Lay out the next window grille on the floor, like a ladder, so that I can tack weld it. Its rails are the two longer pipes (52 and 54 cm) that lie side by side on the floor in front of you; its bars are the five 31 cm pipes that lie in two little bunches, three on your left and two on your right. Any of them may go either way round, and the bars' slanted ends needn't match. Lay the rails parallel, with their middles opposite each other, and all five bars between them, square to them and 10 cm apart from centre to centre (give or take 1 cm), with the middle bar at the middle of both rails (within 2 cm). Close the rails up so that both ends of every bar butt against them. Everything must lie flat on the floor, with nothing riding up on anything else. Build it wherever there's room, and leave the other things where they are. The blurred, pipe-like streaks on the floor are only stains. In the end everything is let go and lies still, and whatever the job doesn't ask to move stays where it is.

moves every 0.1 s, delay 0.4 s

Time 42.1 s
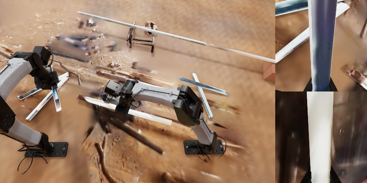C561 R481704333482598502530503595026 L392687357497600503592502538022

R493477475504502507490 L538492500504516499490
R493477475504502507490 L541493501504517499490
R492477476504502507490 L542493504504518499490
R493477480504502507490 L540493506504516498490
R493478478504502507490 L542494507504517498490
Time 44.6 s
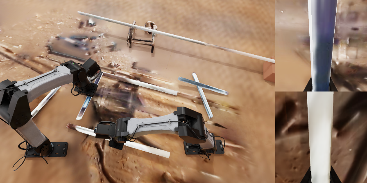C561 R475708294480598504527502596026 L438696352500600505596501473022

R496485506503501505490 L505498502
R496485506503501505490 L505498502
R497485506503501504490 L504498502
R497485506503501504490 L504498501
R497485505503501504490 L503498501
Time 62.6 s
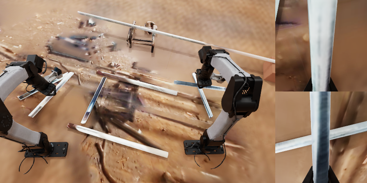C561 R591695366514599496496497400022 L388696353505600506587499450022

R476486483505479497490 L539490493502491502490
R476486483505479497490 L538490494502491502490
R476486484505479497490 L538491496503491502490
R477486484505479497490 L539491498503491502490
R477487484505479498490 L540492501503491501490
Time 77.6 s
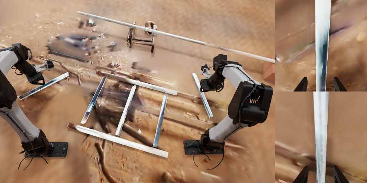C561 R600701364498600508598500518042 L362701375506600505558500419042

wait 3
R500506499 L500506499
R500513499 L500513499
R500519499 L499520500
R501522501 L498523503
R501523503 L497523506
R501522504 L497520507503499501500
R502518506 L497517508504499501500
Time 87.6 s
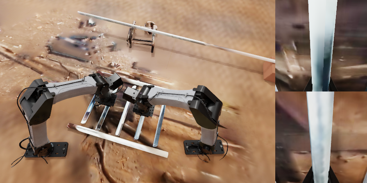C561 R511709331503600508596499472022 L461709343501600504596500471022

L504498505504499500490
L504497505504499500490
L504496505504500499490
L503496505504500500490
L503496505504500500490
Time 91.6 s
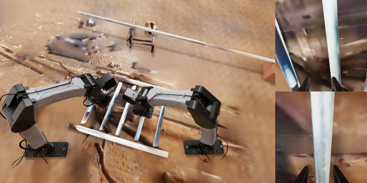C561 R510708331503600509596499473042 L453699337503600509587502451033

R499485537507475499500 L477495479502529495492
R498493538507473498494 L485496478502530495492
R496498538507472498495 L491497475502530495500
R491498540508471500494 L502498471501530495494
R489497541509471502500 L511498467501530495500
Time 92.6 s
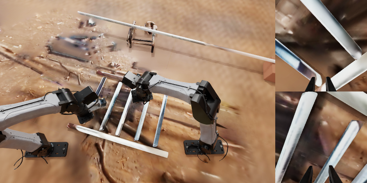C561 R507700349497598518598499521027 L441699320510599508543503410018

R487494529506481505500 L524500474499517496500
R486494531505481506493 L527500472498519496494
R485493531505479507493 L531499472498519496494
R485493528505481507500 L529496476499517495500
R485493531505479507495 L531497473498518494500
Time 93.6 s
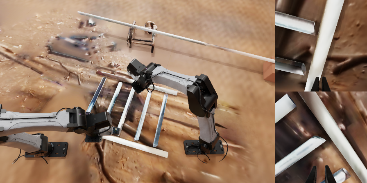C561 R503701368483596523577498564014 L457701297515599501493502400006

R481493534505472511500 L515517492497506495500
R484494530504473510500 L509517494497504496500
R486498525503476509500 L506512494498503497500
R488501521502478508500 L504507494498503498500
R492501512501484506500 L503503494497503498500
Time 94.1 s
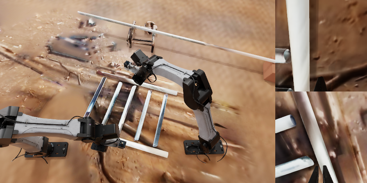C561 R500702384469593519553500585009 L465708289517599497475502403000

R493503507500488506491 L502502496497502498500
R495503504500491505491 L501502496497502499500
R494503506500493506500 L500502496497502499500
R495504508501495506500 L499502495497502499500
R495501509501496506500 L499502495497502499500
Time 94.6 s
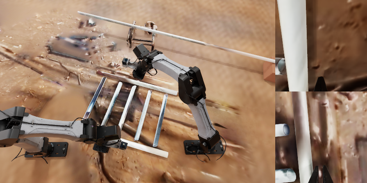C561 R497705391460591514534500594000 L466710288518598497474502404000

R495501509501497506500 L499502495497502499500
R496503507501498505500 L500502496497502499500
R496505506501498505500 L500502496497502499500
R497504505500498504500 L500501496
R497502504500498504500 L500501497
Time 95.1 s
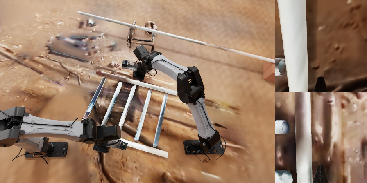C561 R496708391459590512529501596000 L466710288518598497474502404000

R497500505500499504500 L500501497
R497498505500499504500 L499501498
R497498505500499504500 L499501497
R497498504500499504500 L499501497
R497498504500499504500 L500501497
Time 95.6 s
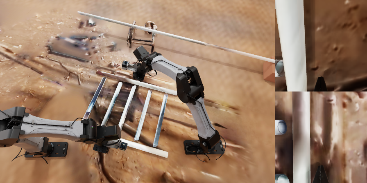C561 R496710391459590512528500596000 L466710288518598496473501404000

R498498504500499504500 L500501498
R497499504500499504500 L500500498
R498499504500499504500 L500501498
R498499504500499504500 L500501497
R498499504499499504500 L500501497
R498498504499499504500 L500501497
R498498504499499504500 L500501498
R498498504499499504500 L500491498
R498498504499499504500 L499482498
R498498504499499504500 L500465504499497500514
R498497504500499504500 L503449510500492499506
R497496504501499503500 L503452519500485498505
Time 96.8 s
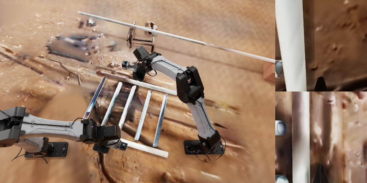C561 R496710392458590512528500596000 L466711288518598496472501404000

R497495503502499502500 L498466528500478500500
R497496502 L491484532500474503506
R497496502 L491492533500472504500
R497496501 L495493533500472503506
R497496501 L498494535500471502500
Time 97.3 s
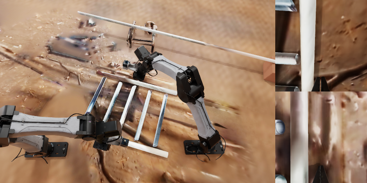C561 R496711392456589511528502596000 L468700290520598496479501402005

R497496501 L499496535500471502506
R497496501 L499497535500471502500
R497496501 L499496535500471502506
R497496501 L499495535500471502500
R497497501 L498495535500471502506
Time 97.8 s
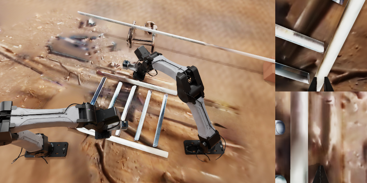C561 R496711392456589511528502596000 L466697302516599501511499401014

R498497501 L497496535500471502500
R498496501 L497497535500471503506
R498497501 L496497535500471503500
R498497500 L496496535500471503506
R498497501 L495496535500471503500
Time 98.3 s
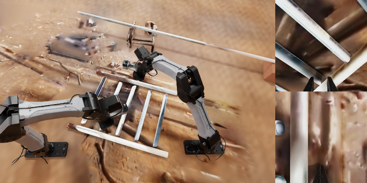C561 R496711392456589511528502596000 L467697315513599505544499410023

R498497501 L495496535499471503506
R498497500 L494497534499471503500
R498497500 L493498531499472503505
R498497500 L493498529499474503500
R498497500 L493499526499476503500
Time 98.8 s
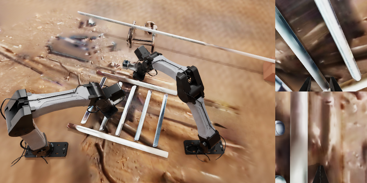C561 R496710393456589511528502596000 L467697328509599507571499430032

R498497500 L494501523499479503500
R498497500 L493501516500485503500
R498497500 L494503512500488503505
R498497500 L494503511500490502505
R499497500 L495504512500490502500
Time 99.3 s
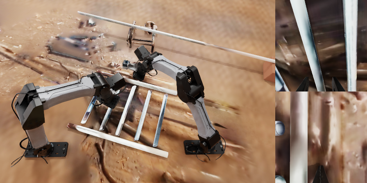C561 R496710393456589511528501596000 L467697339505600507589498454038

R499497500 L495503512501491502500
R498497500 L497503510501494501500
R499497500 L498504508502495501500
R499497500 L498506508502496501500
R499497500 L497506507502496501500
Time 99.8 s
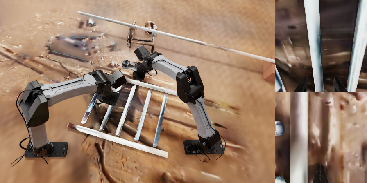C561 R496710393456589512528501596000 L466699342503600506594499465042

R499497500 L496506506501497502500
R498497500 L495506505501497502500
R499497500 L494505505500497503500
R499497500 L494505505500497503500
R499498500 L494505504500497503500
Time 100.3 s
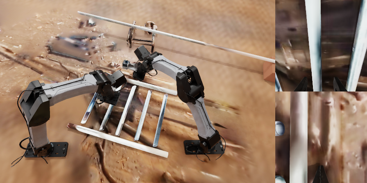C561 R496710393456589512528501596000 L467700343504600507595498468042

R499497500 L494503504501497502500
R498497500 L494502504501497502500
R499497500 L494502504501497502500
R499497500 L494502504501497502500
R499497500 L494502504501497502500
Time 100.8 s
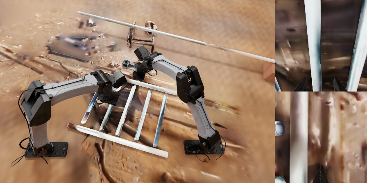C561 R496710393456589512528501596000 L467701343504600506595499468042

R499497500 L494502504501498502500
R498497500 L493502504501498502500
R499497500 L493502504501498502500
R499497500 L491508505501497503500
R499497500 L489514507501496504500
R499497500 L488521508501495504500
R499497500 L488525509501495505500
R499497500 L490527508501496504500
R499497500 L492525508502496503500
R499498500 L493522507502497502500
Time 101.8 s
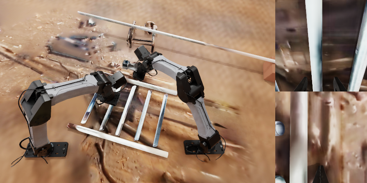C561 R496710393456589512528501596000 L467703343503600506595499469042

R499498500 L495519507502497502500
R499498500 L495516507502497502500
R499498500 L495515507502497502500
R499498500 L494511505501497502460
R500498501 L493511505501497502460
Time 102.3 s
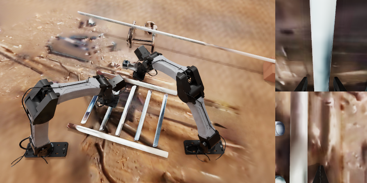C561 R496710393456589512528501596000 L465712344501600506595501470042

R500498501 L493511503500497503480
R500498501 L492511503500497503480
R499498500 L492511503500497503480
R499498500 L492511503500497503490
R499498500 L492511503500497503490
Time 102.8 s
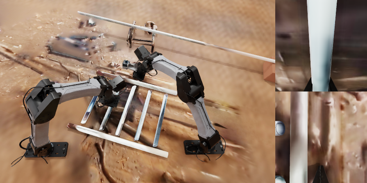C561 R496710393456589512528501596000 L465713344501600507596501471022

R500498501 L492511503500497503490
R500498501 L492511503500498503490
R500498501 L490505503500497503490
R500498501 L487499504500497503490
R500498501 L485495505500497503490
R500498500 L484491506501497502490
R499498500 L486491505501497503490
R499498500 L488491502501498503490
R500498500 L490491501
R500498501 L491491501
R500498501 L491491501
R500498500 L491491501
R499498500 L491491501
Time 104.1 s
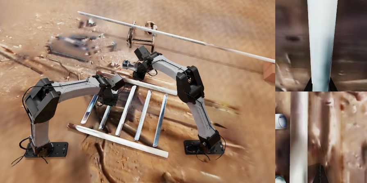C561 R496710393456589512527501596000 L463713346501600507596501473022

R499498500 L491491501
R500498500 L492492500
R500498501 L495492500
R500498500 L499492499
R499498500 L501492499
R499498500 L502493499
R500498500 L502493500
R500498501 L502493500
R500498501 L502493500
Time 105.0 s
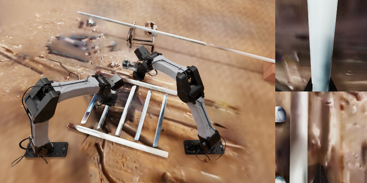C561 R496710393456589512527501596000 L461713346497600507596505474022

R500498500 L502493500
R499498500 L502493500
R499498500 L502493500
R500498500 L503493500
R500498501 L504494501501500497490
R500498500 L505496501
R499498500 L504498501
L504499501
R500498500 L504498501
R500498501 L505498501
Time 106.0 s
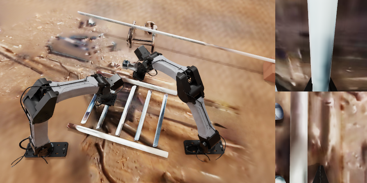C561 R496710393456589512527501596000 L460711346497600507596505474022

R500498501 L505498501
R500498500 L505498501
R499498500 L505498501
R499498500 L505498501
R500498500 L505498501
R500498501 L508500500500502496490
R500498501 L511502500500502495490
R499498500 L513504499501503495490
R499498500 L514504500501503494490
R499498500 L513503500501503495522
R500498500 L511501501501503496522
R500498500 L510501501501503497518
L507502500500503498500
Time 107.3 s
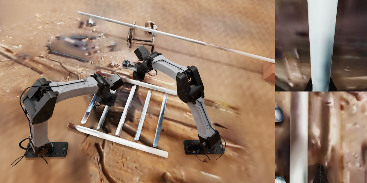C561 R496710393456589512527501596000 L461712346499600507596503474022

R500498500 L507503500
R500498500 L507503499
R500498500 L507503499
L506503500
L506503500
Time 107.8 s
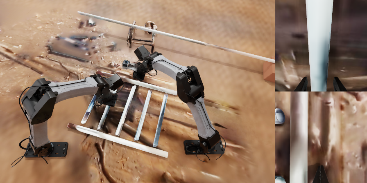C561 R496710393456589512527501596000 L462712346502600507596500473042

L506503500
L507493499
L507484499
L506466495501506499500
L506452490501510499500
L505459479501517499494
L505474469501523500494
L502494462500527502493
L500507461499529504500
L501511463499529503494
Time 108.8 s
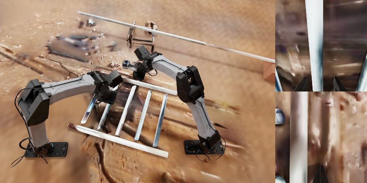C561 R496710393456589512527501596000 L464702345505599509595498469041

L505509466500529501500
L507506467501529499494
L509504468502529498500
L509505468502529497494
L509506468502529497500
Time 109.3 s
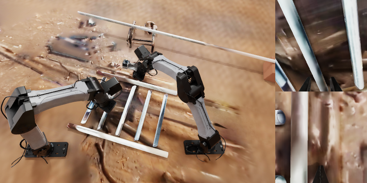C561 R496710393455589512527501596000 L463697332506599508581500441031

L509506468501530497494
L510506468501530497495
L510506468501530497494
L509506467501529497500
L509506466500529497494
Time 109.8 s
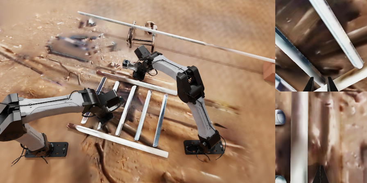C561 R496710393455589512527501596000 L463698319510599507556500417022

L509505466500529497495
L509506466500529497495
L508506465500529497500
L507507467500528497500
L507508468499526497500
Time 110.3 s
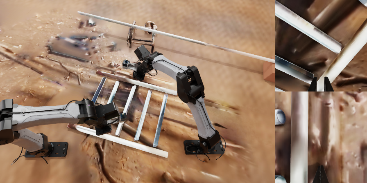C561 R496710393455589512527501596000 L464698304515599504520501402011

L507513472499523498500
L507516475499521498500
L506515482499515498500
L506517487499511499494
L506518491498507499494
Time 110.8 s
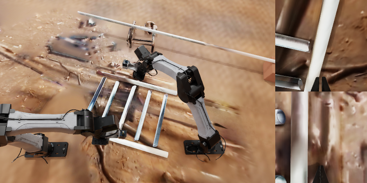C561 R496710393455589512527501596000 L465700294517599499490501400006

L505520492498506499500
L504521492498505500500
L504520492498505501500
L505520493498504501500
L504521493498503501500
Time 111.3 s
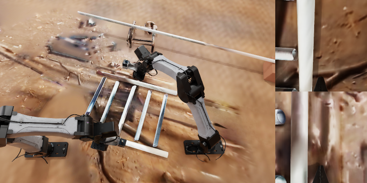C561 R496710393455589512527501596000 L465703289519598497476502403000

L502521494498503502500
L502519494498503502500
L502516494498503502500
L502514494498503502500
L501513494498502502500
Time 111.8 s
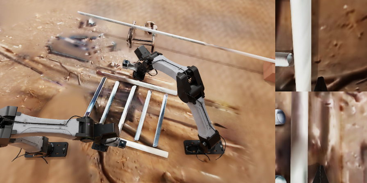C561 R496710393455589512527501596000 L466706289520598497474502403000

L501513494498502502500
L500513494498502502500
L500513494498502503500
L500513493498502503500
L500512494498502503500
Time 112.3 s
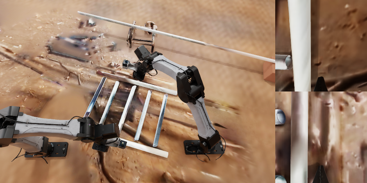C561 R496710393455589512527501596000 L466707289521598497474502403000

L500512494498502502500
L500512494498502502500
L500512494498502503500
L500512494498502503500
L501512494498502502500
L501512494498502502500
L501512494498502502500
L500512494498502503500
L500512494498502503500
L500510495498502502500
L500507495
L501507496
L500507496
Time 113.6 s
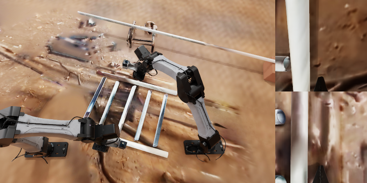C561 R496710393455589512527501596000 L466709289520598497474502404000

L500507496
L500507496
L500507496
L500507496
L499506496
L499504497
L500502499
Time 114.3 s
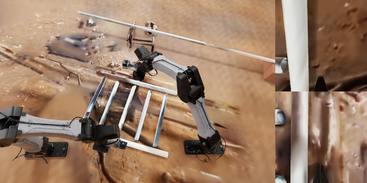C561 R496710393455589512527501596000 L466709288520598496473501404000

hold
hold
R499500497 L501501504
R498500493 L501501508
R497500490 L503501512
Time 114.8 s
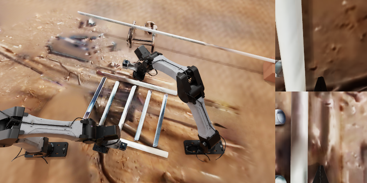C561 R496710393455589512527501596000 L466710287519598495472500404000

R495495490 L504500515
R492492489 L506498517
R491492488 L508496517
R493493489 L510494517
R494494489 L511494517
R494495488 L510494517
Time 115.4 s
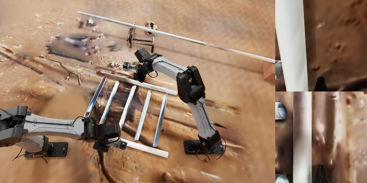C561 R496712390456589510527502596000 L466712289517598494471499404000

R494496487 L510495518
R494496487 L509495518
R493497486 L509495519
R494497487 L507495517
R494498487 L507495516504499499500
